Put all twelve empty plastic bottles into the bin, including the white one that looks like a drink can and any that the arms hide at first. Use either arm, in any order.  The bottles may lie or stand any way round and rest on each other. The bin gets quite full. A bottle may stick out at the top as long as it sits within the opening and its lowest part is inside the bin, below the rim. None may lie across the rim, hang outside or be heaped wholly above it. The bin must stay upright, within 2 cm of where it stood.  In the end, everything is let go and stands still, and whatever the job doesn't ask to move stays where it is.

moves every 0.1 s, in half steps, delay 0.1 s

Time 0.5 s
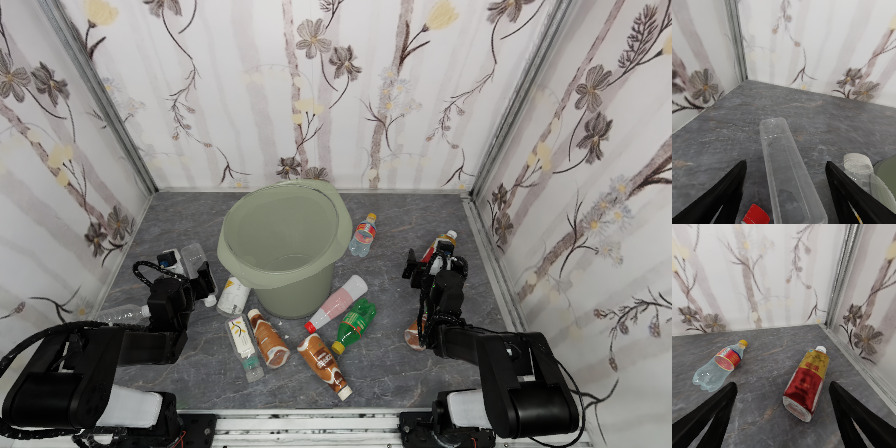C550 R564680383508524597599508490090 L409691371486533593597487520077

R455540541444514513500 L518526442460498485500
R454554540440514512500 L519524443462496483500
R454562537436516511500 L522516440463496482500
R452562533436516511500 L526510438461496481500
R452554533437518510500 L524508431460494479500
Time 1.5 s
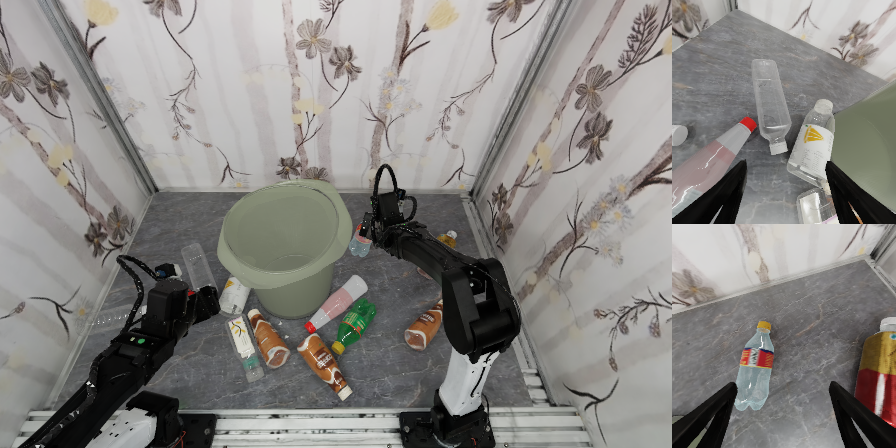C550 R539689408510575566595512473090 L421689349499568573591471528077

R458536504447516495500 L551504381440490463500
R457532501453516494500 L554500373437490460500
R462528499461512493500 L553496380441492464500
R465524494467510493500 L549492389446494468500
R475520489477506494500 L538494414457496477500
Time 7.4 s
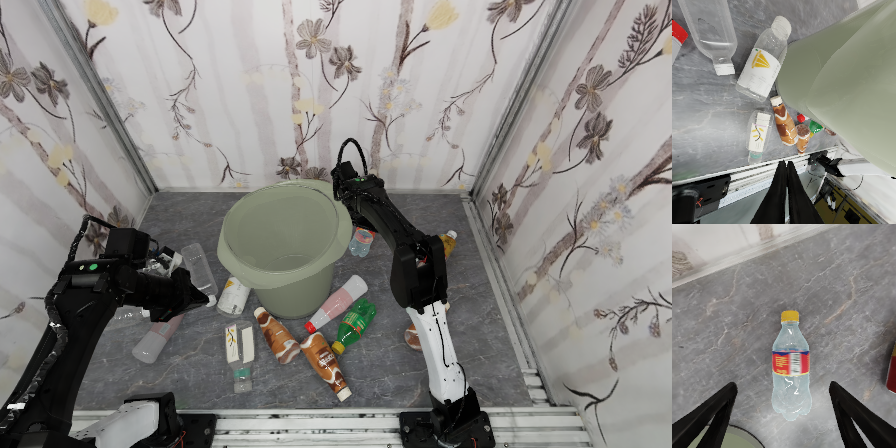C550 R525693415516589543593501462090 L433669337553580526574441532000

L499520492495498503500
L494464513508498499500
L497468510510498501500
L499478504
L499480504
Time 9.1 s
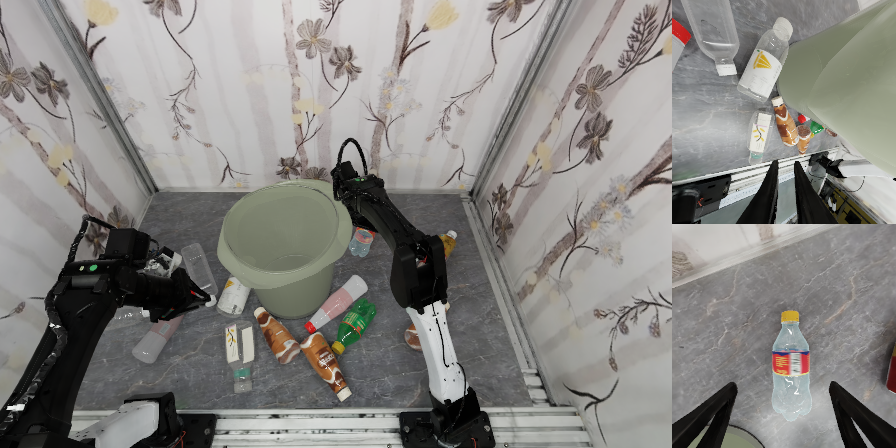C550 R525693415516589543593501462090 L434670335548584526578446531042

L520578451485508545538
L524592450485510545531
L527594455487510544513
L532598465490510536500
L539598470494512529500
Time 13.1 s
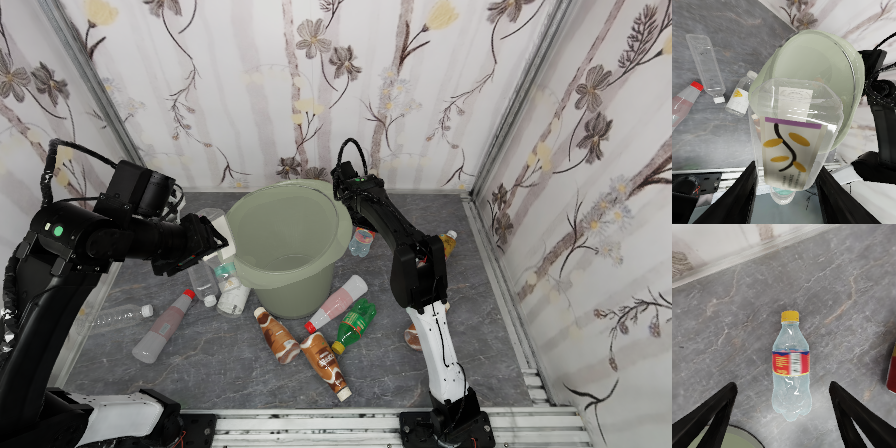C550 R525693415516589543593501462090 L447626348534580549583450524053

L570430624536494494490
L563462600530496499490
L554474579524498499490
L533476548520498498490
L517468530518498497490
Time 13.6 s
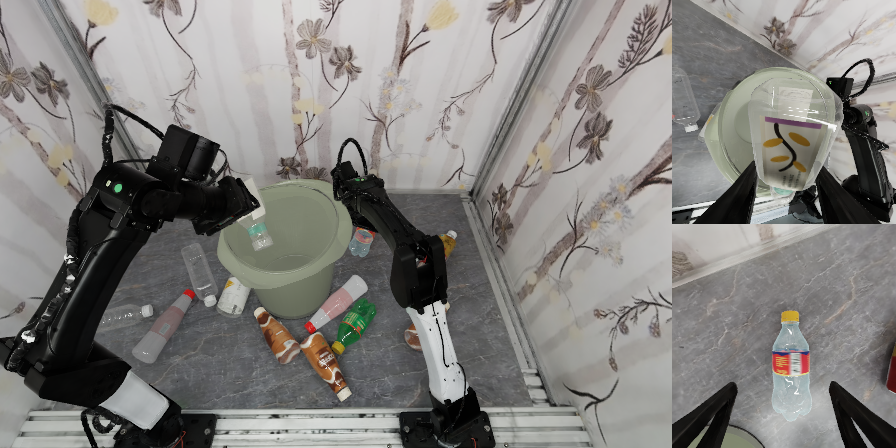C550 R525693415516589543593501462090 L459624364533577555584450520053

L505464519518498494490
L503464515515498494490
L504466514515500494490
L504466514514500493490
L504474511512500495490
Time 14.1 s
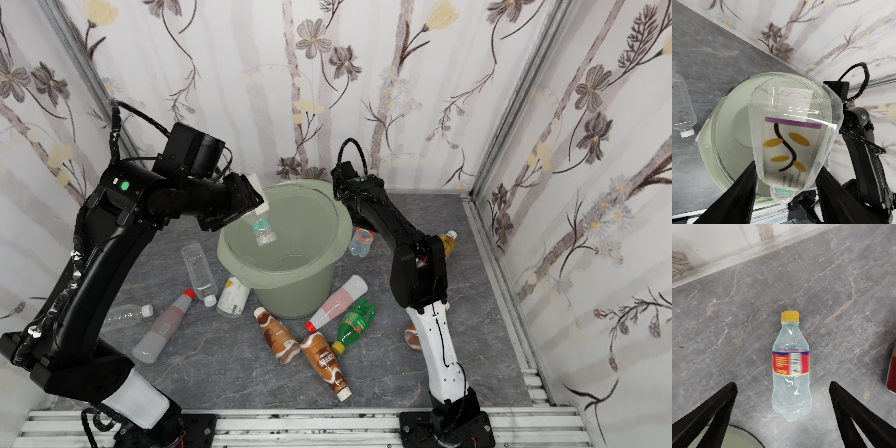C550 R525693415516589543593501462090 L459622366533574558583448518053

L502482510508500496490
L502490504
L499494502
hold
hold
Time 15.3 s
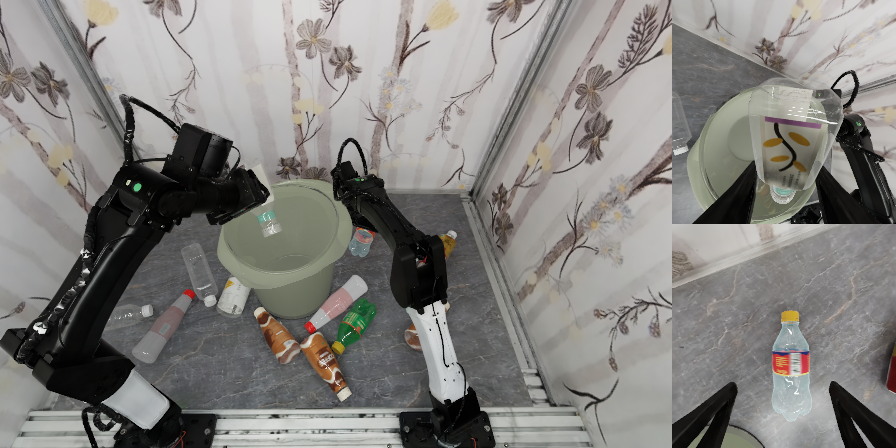C550 R525693415516589543593501462090 L463625371530571564588453511053

L544614519490514546490
L542620496476516548490
L535620477466516547490
L530614480461512537490
L522604490460508532490
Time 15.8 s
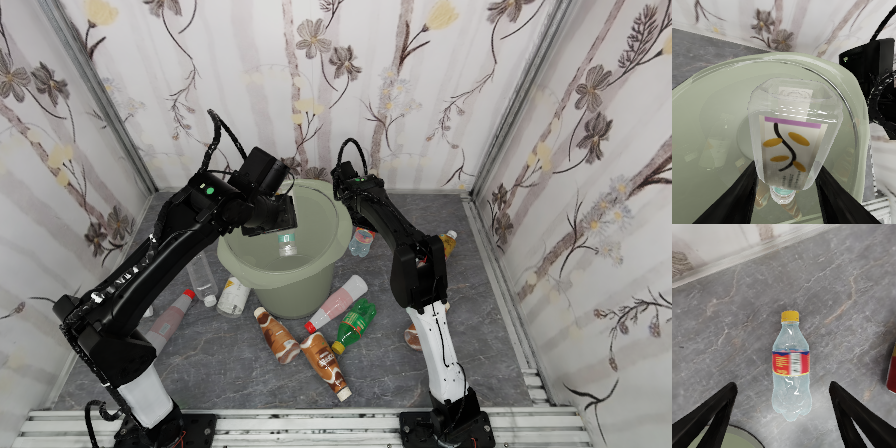C550 R525693415516589543593501462090 L475645372518584551597477504053

L509608505464496524490
L500618513466490519490
L489628501467478514490
L485634490473468511490
L484638484471462510490
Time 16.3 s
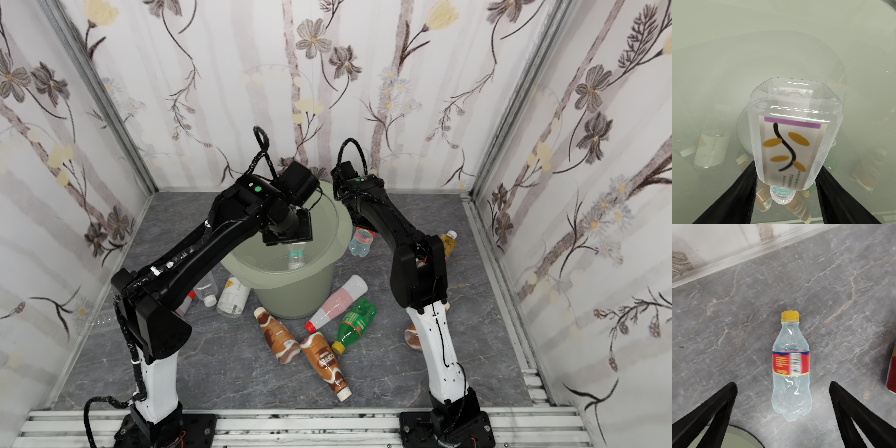C550 R525693415516589543593501462090 L477664375507592537599488511053

L486640488471460510490
L494632495474464509490
L496630492475468511490
L496616489479476509490
L493602486482484509490
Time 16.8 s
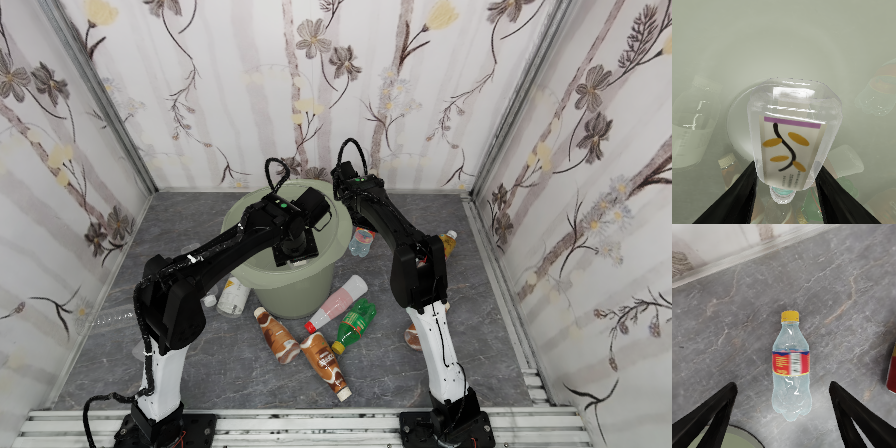C550 R525693415516589543593501462090 L478686376499596527595493530053

L487580481485488508490
L484566476487492510490
L481550473487494510490
L479540475487494510490
L479532475487496510490
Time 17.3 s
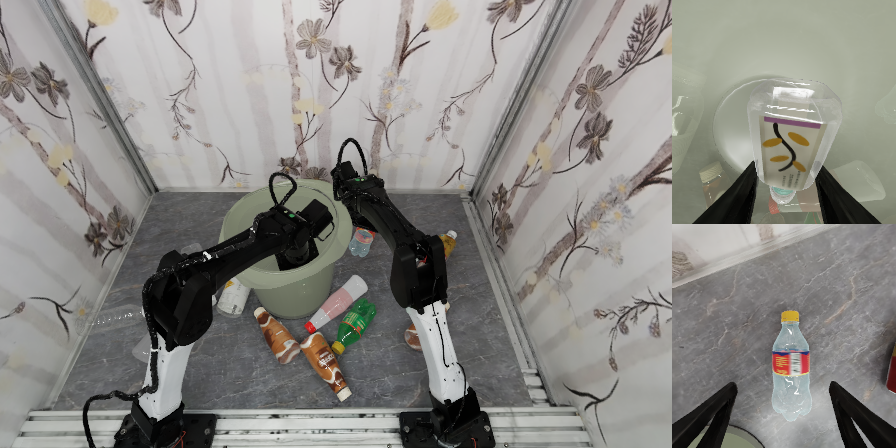C550 R525693415516589543593501462090 L479693377498597526594493533053

L478532474485496511490
L476532472485496511490
L476532472485496511490
L478530474485496511490
L484522479489496509490
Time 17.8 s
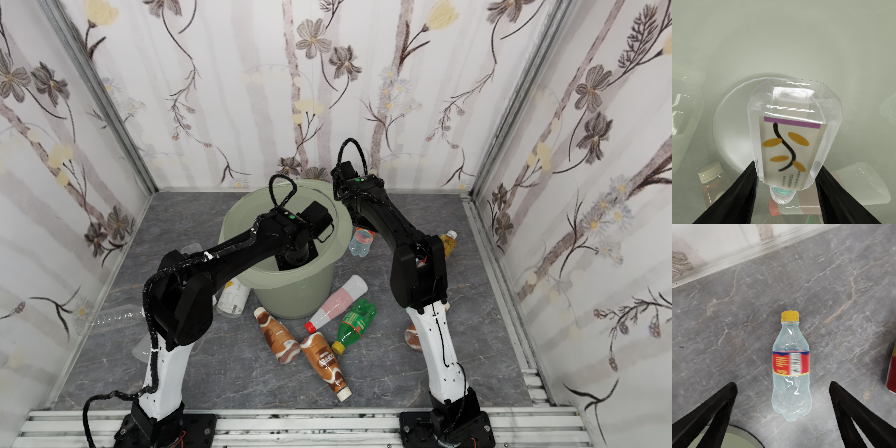C550 R525693415516589543593501462090 L478696375496597523594496534053

L489512485492498506490
L494502492
L498498496
hold
hold
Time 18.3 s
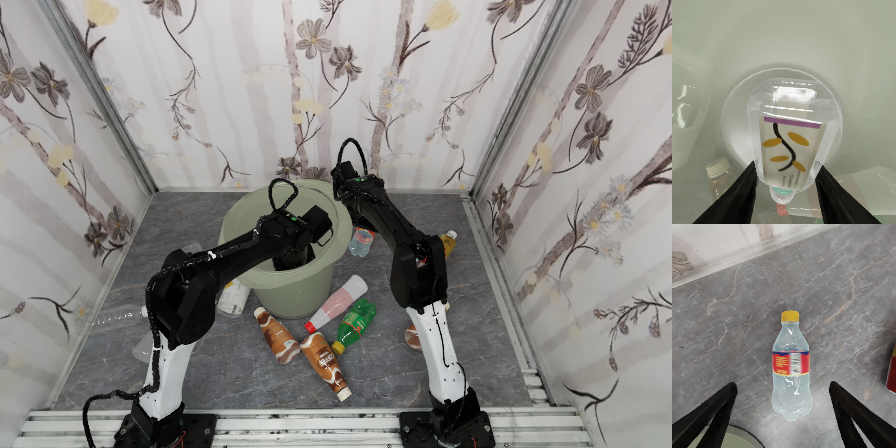C550 R525693415516589543593501462090 L476698373492598519593500536053

L503498503
L503498503
L503498503
L503498503
L503498503
L503498503
L503498503
L503498503
L503498503
L503498503
L503498503
L502498504
R495504496493494518491 L502496504501500498519
R492506494486488532491 L502496504501500498519
R499506492479484550495 L500498503501500498517
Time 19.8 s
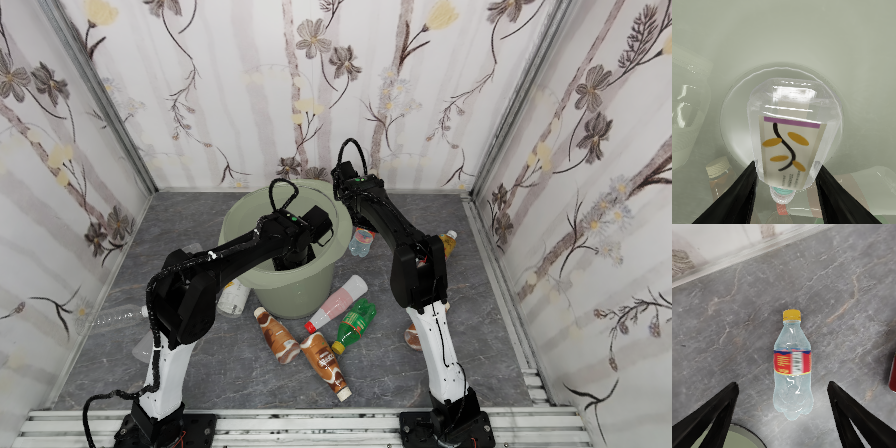C550 R524694415511591541593505464082 L476697373493598519593500536070

R512504492477482559500
R528514500479486556500 L495490496499500502500
R532522509484490550500 L492480491
R503542515493492536500 L494454485495508496500
R476570519498492524500 L498434480494518492500
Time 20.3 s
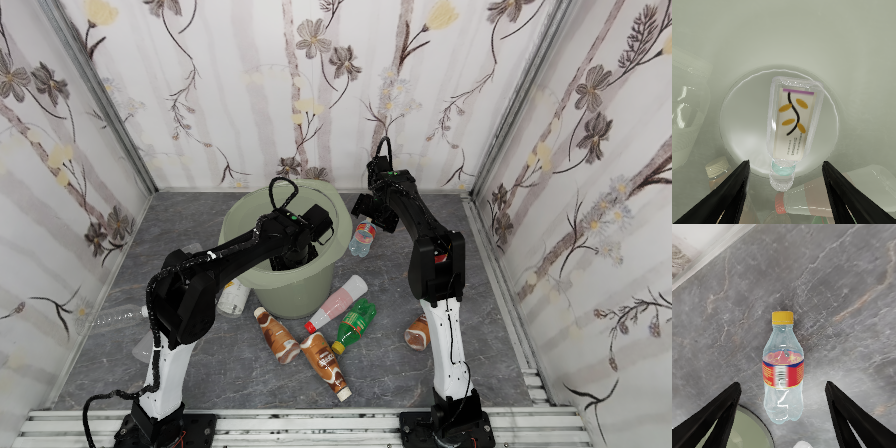C550 R535697418484593532588528462082 L476696373493598520594500535071

R457590511496490515500 L497408482500532487500
R454598505494490508500 L496388486510544485500
R464590499491492505500 L491380492521548484500
R474578494492494504500 L489382501530548486500
R482556493492496504500 L491390508531546492500
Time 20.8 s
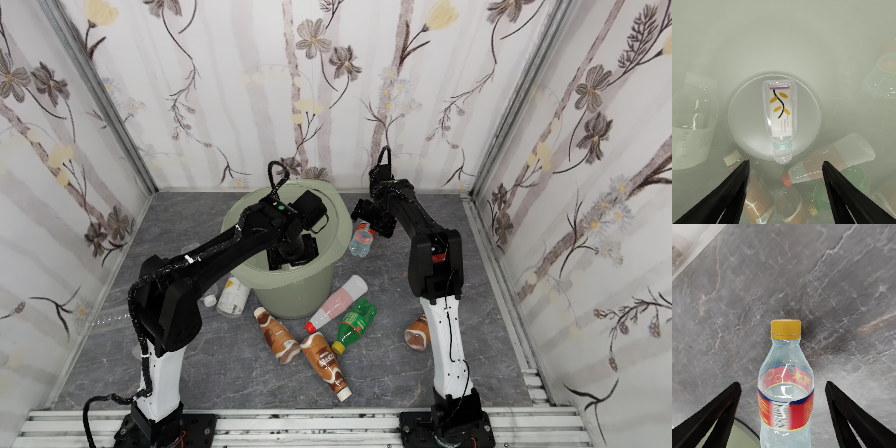C550 R530708420479593531588531464082 L477679373505596527599491513071

R485542493495496503500 L496400517529544496500
R485536493495496503460 L496396517527542502500
R486536491492496504460 L493382515529540506500
R486536488492496504460 L478372492530538507500
R488536487490496502460 L463376472532538511500
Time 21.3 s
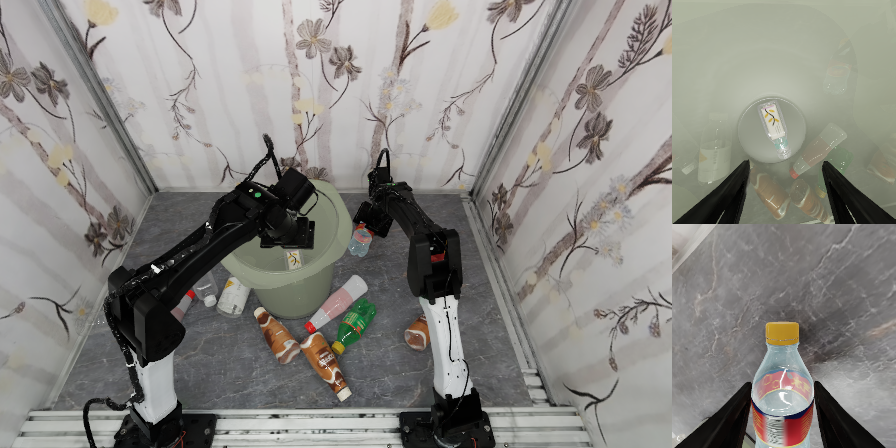C550 R530709421479592532588532465058 L478661376514591540599490487071

R489534488492496501460 L446384449531534513500
R490534487492496501460 L440384441532530511500
R498514477487496500490 L438402440528524510500
R506496465486496498490 L442424441524520512500
R515456463487496500490 L458448454517514511500
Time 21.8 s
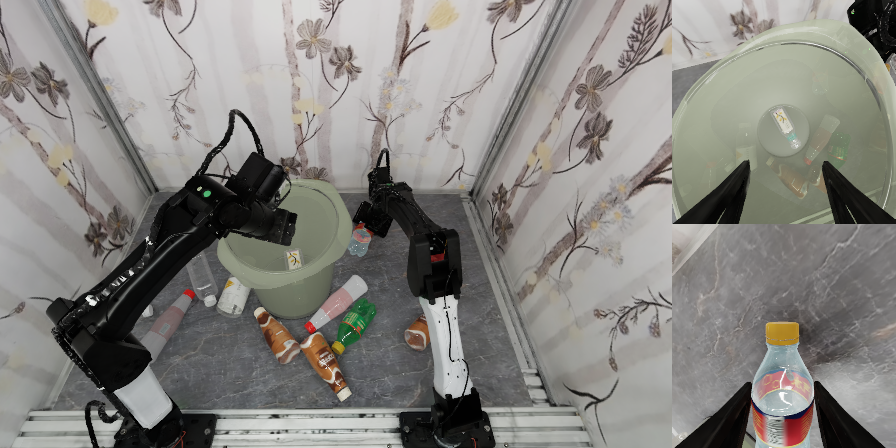C550 R529709420477593530588533465058 L467639366518582554595499469071

R522416464494496500490 L468464463512510507500
R527376455503496505490 L481480479509506505500
R523338457517494511490 L486488488506504502500
R524326462524496512490 L491492492506502502500
R523336470525498511490 L492492494
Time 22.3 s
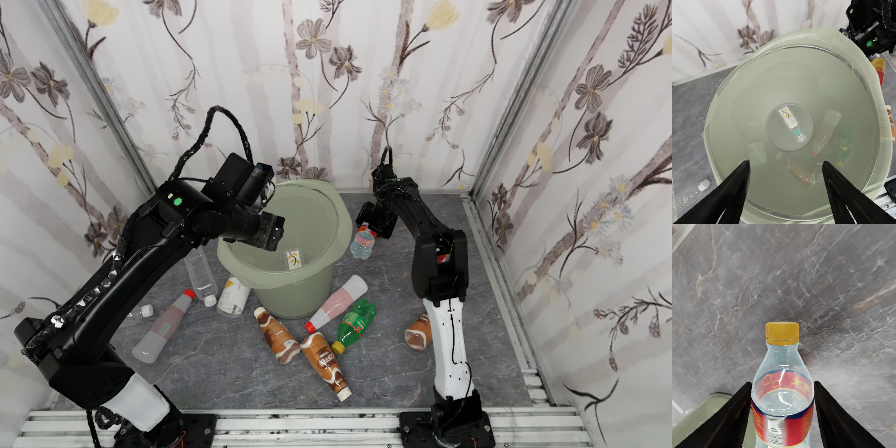C550 R532693413473592530587536467058 L465637363518582555594502467071

R515392479518498507490 L492492494
R510444482507498504490 L494490495
R509472486 L495488496
R510474488 L498490499
R509472492 L500494500
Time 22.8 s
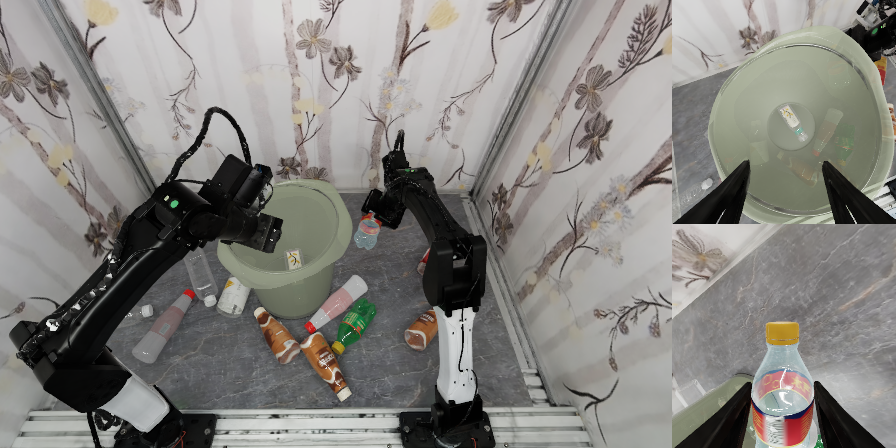C550 R532686412472590534587539469058 L464636362518581556594503466071

R509472492 L503498503
R509470495 L503500505
R507470495 L505500504
R503474497 L503498503
R500484500
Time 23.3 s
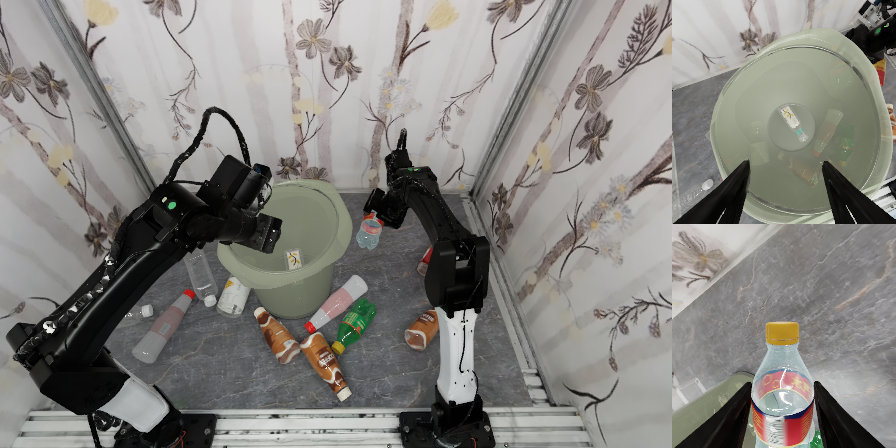C550 R533683411471589535587540470058 L464636362518580557594503466071

hold
R499506502
R499506502
R499506502
R499506502
R499506502
R499506502
R500506503
R500506503
R500506503
R499506502
R499504502
R500504503
R500504503
R500504503
R499504502
R500504503
R500504503
R496480492504498508490 L486504491495510503500
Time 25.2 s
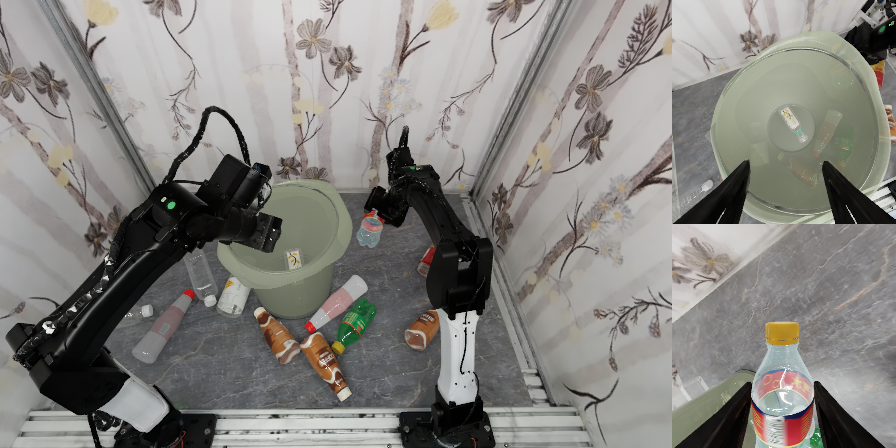C550 R533682411471589535587540470058 L464635362518580557594503466071

R491452482506496515490 L471506481489518507500
R490408465512494526490 L445504467484528510513
R493360450520492532490 L419500453480534512513
R495312438528494539490 L390494441480544515507
R493288431533494541490 L372490434482554516500
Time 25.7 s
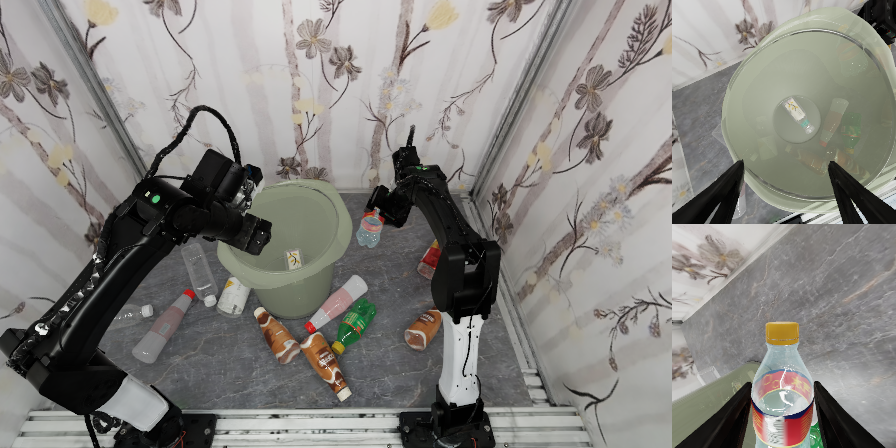C550 R533671407459583538581552474058 L453636361519585549590506456083

R490296429532498537490 L358510439483556520500
R485314427527500533490 L362530444484558523500
R459328431527502533490 L368560449481560526500
R436326436531502534490 L374582451477560528500
R410338443538504524490 L380596457475560523500
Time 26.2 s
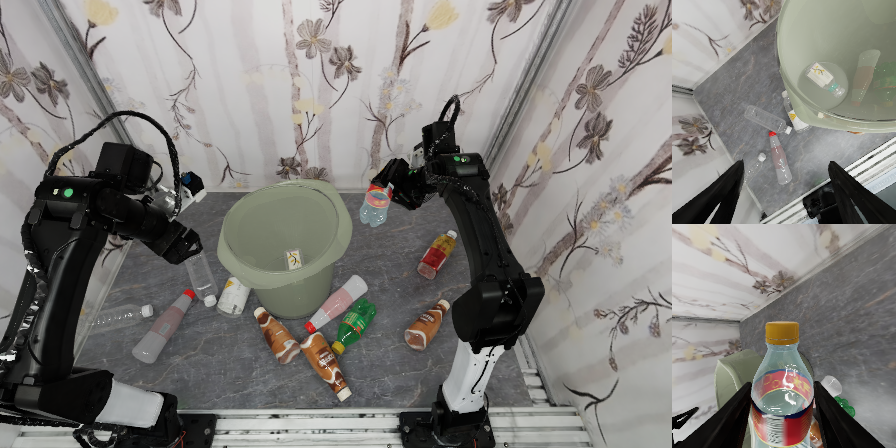C550 R530639397446566553569570484058 L419640355513591539578515439083

R388348453545506512490 L384596460476558522500
R375386463547510497490 L385598463478558520500
R376420474544514488490 L384602468478558520500
R386464483539512478490 L377608472476556519500
R400494492534512471490 L372612476476554519500
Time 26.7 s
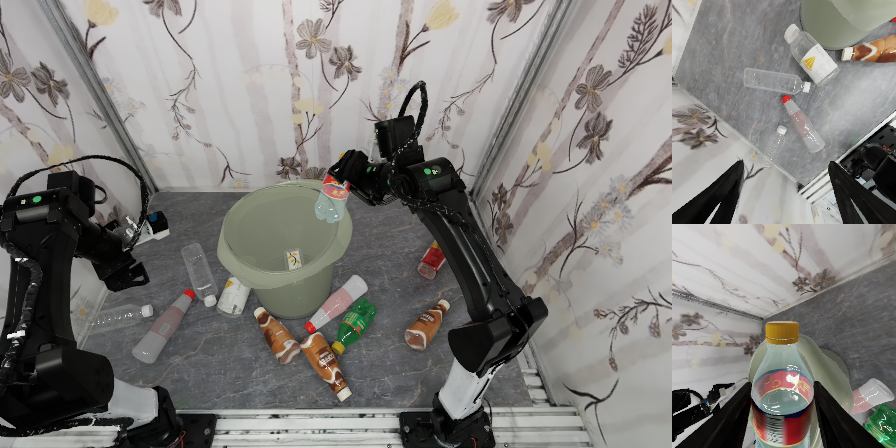C550 R499625385443556560571570503058 L391658349506597522558515420083

R414524503528510466490 L368614473475552518500
R416552510524508462490 L370614472473550517500
R427568506515504460490 L385606469473544511500
R438568500512502461490 L399598468472536508500
R448568493507500464490 L432578469476526501500
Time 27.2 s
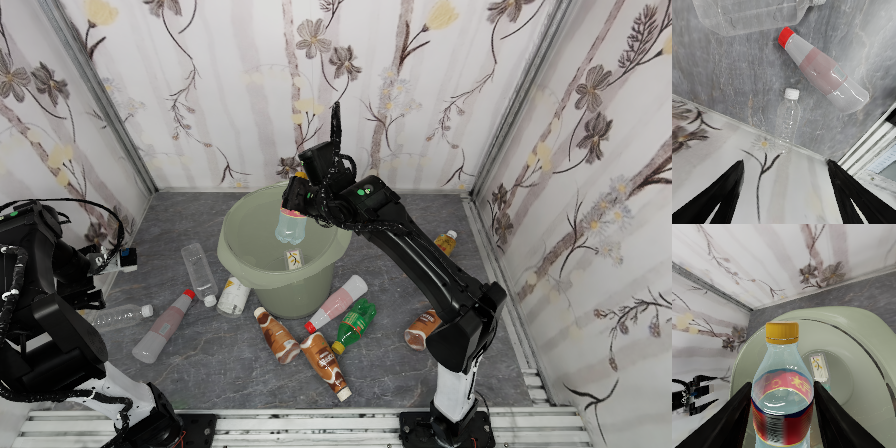C550 R479639381454564561586551510058 L364677346498600507537507407083

R456572487501498464490 L458562470481518495500
R468578486494498466490 L488542471486512491500
R475586489489498467490 L505528475488508490500
R488594493484498469490 L515520476489504488500
R495598496482498469490 L521520475489502488500
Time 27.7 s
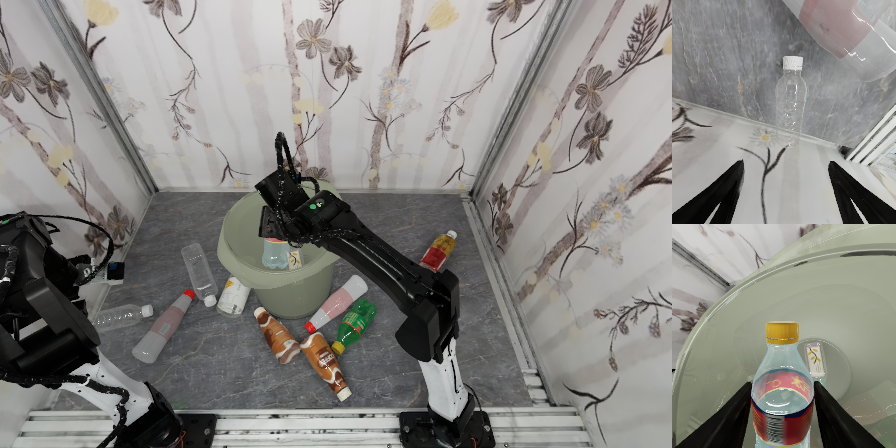C550 R470659378466578553594533512058 L357683345495600503530505405083

R503600497480500470490 L521520475490502487500
R500598500479500475490 L522520477490500487500
R504594498481500476490 L520518480492500488500
R507590498483500480490 L516512484493500489500
R506574500489502485490 L513508488496500492500
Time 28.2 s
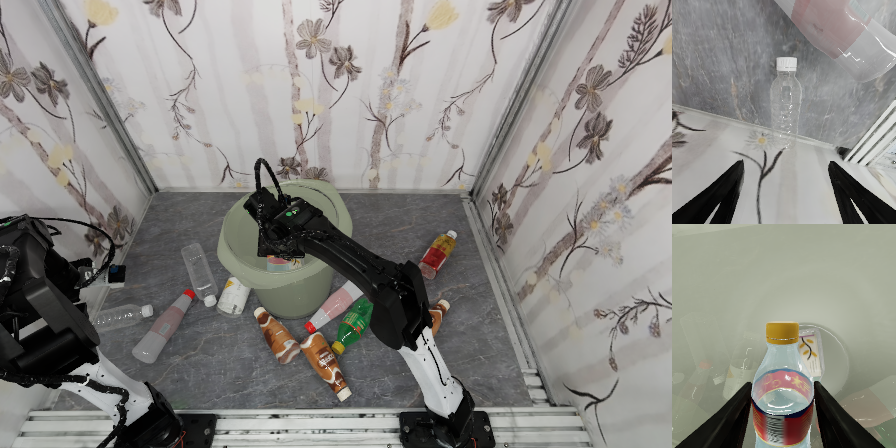C550 R469681378480589540598518508058 L358685343497600500529501404083

R504560501493502489490 L509504495498500493500
R506548500496502492490 L507500498
R511542499496502492490 L504498501
R510530501 L503498503
R507516501 L500498503
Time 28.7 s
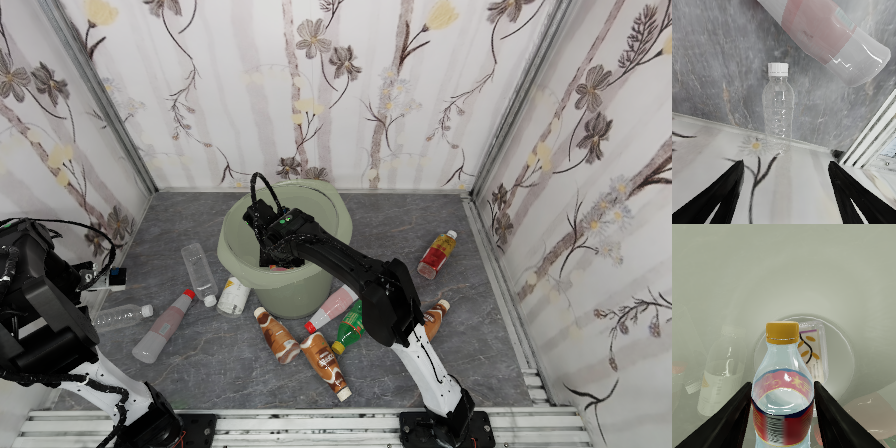C550 R469690378484592537599514508058 L359685342501600499529498404083

R504510501 L497498503
R507510501 L497498503
R507508501 L497498503
R507510501 L497498503
R507506501 L497498503
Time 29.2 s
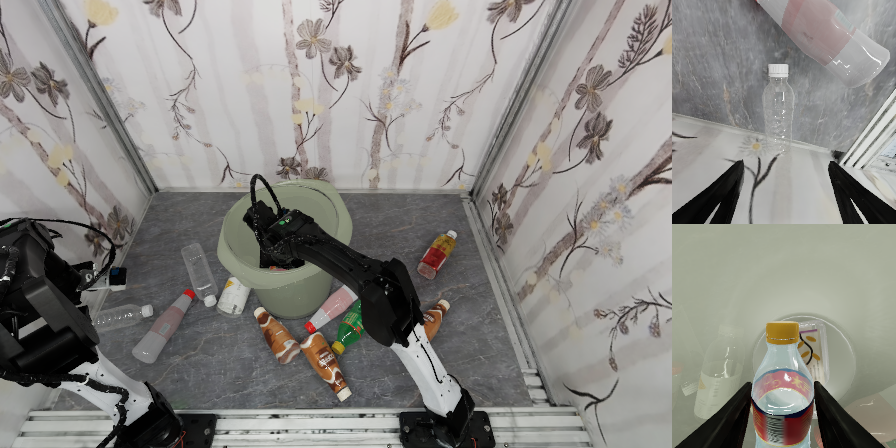C550 R469690378484592536599514508058 L359685342501600499529499404083

R506504502
R506502502 L497498503
L497498503
L497498503
hold
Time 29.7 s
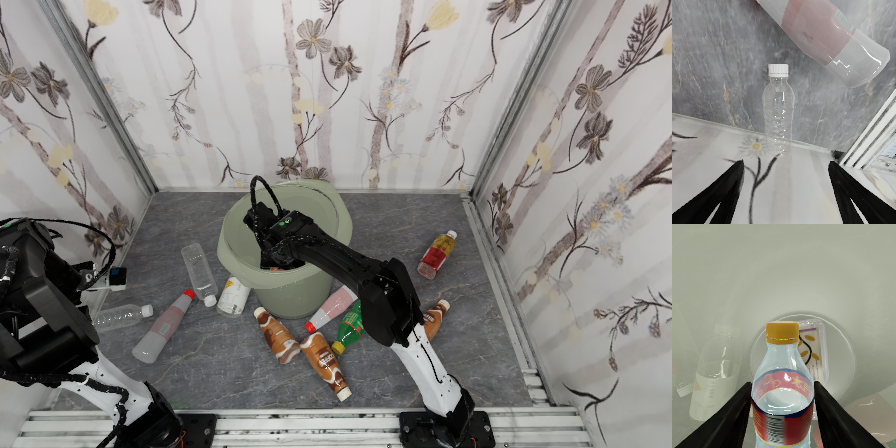C550 R470691377485592536599513508058 L359685342501600499529499404083

hold
hold
hold
hold
R497498500500500503521 L484518510501500514500
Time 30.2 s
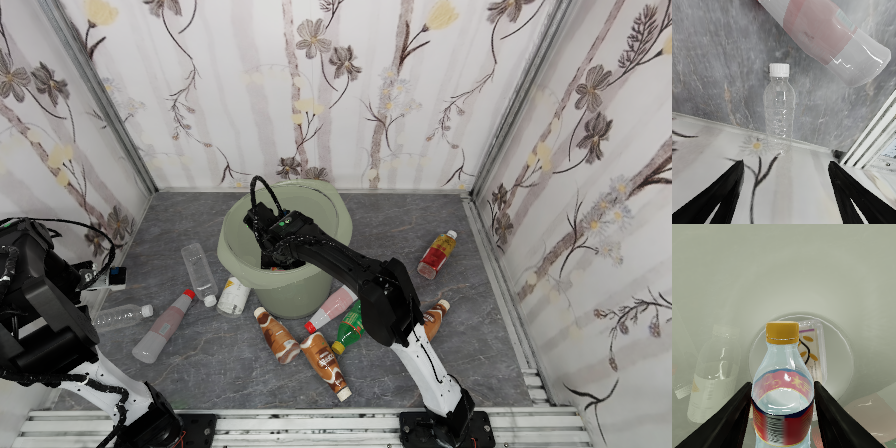C550 R470691378486592537599512507058 L359685342501600499529499404083

R497498500500500503521 L465536520501502527500
R498498499500500503519 L464570522501504530500
R498496499 L471594522500504528500
R504486493498500499500 L478604513499502520500
R506474490497500497500 L479604509498500514500
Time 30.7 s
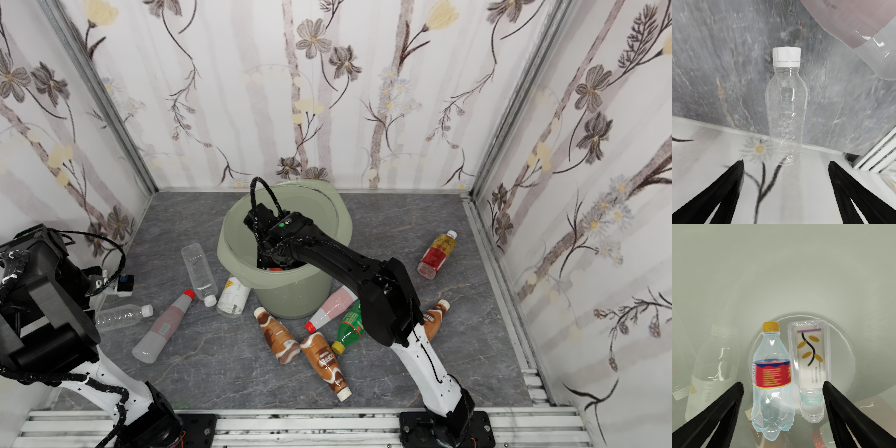C550 R470692378486592537599512507077 L357698344491600498526501403083

R500448487495496506500 L480592502498498512500
R493424486493492515500 L487580497498498509500
R488400490503488524500 L491558492498498506500
R488378493511484530500 L493544489
R491364505526484535500 L495528491
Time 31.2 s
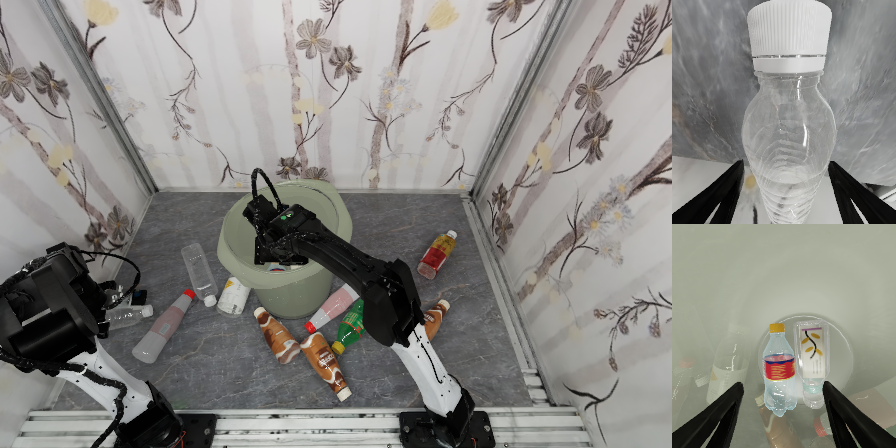C550 R469681377477590537597520511077 L356712344490599498526500403083

R485354518538486542500 L498518490
R488366529547490534500 L499512492495500503460
R486380538550494524500 L501510490495500503460
R492384535553500511500 L500510487495498503460
R500382528556504502500 L497510487495498503460
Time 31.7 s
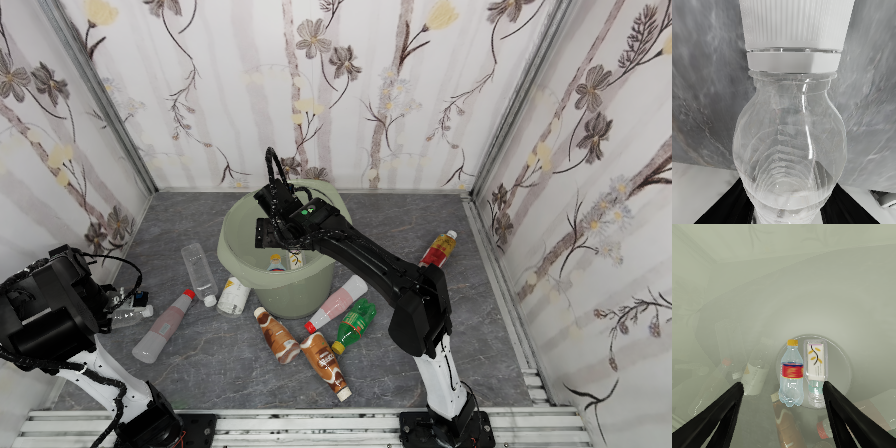C550 R469664382465577554594530519077 L355713344490599498526501403051

R523376504550506493500 L500510487496498502460
R540368481544508488500 L502508488496498502460
R563374459534510484500 L510486482491498498490
R582390446525510479500 L518464473487498494490
R586412441517510480500 L523422472488498493490
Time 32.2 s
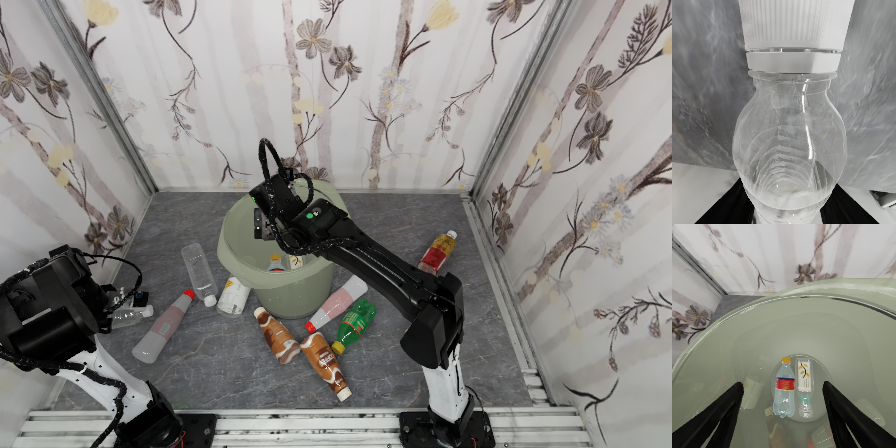C550 R474646379473565571596518520077 L356713343490599496526499403051

R581432440511508481500 L526382478491498492490
R562454451507506485500 L538350501507496495490
R545466462505502491500 L558340512516496493490
R528478476504502493500 L567366514519498493490
R518482484 L561392515518500491490
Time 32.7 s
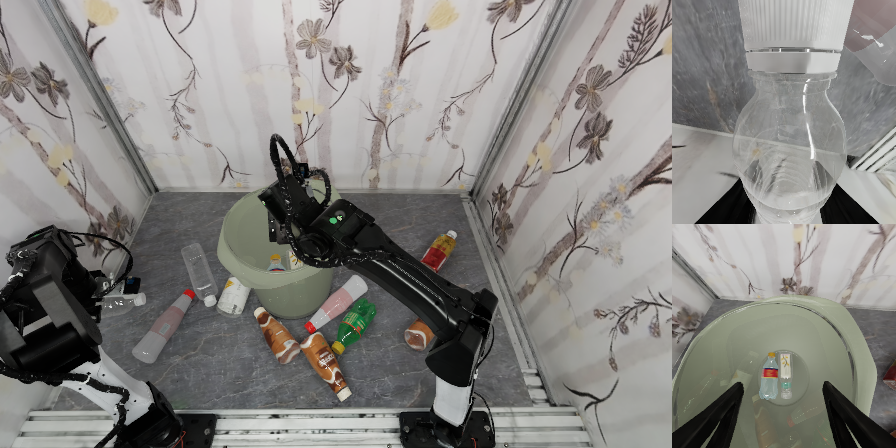C550 R485638371480564574598510518077 L360690345490599499527501404051

R512482489 L543434508512500492490
R508480491 L527460505509500492490
R506480492 L520474501508498494490
R506478492 L515474504508500496490
R505478494 L512474505508500496490
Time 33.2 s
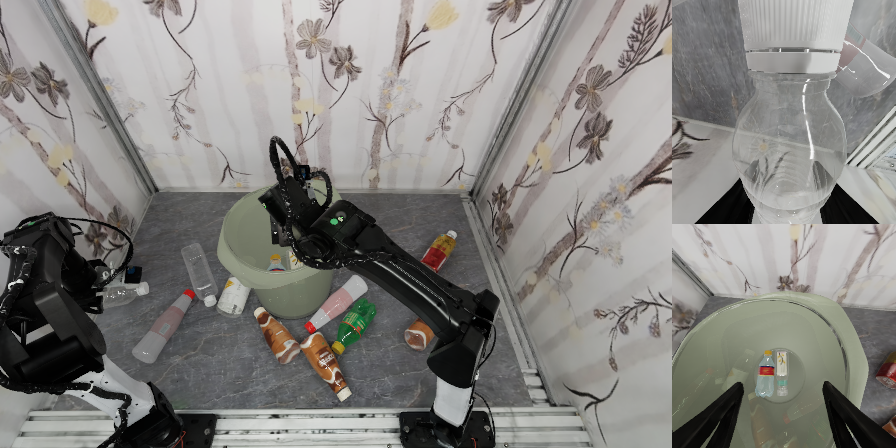C550 R485638370482564574598508517077 L364685345493600501527502404051

R504480495 L512474505507500498490
R504484498 L509476505508500499490
R501488498 L506482505506500500490
R500494500 L503492503
R497496500
